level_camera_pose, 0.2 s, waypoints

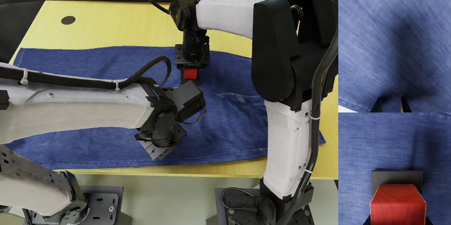R 68 505 474, 4 97 24, 100 -3 -2, 43. L -9 528 206, 8 99 7, 78 -11 62, 21. Camera 558, 0 86 52, 100 0 0
R517626368504597524600497498043 L498632301508599507578489562021

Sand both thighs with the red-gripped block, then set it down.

R518633354506599513600494500000 L496634300506600505578492562020
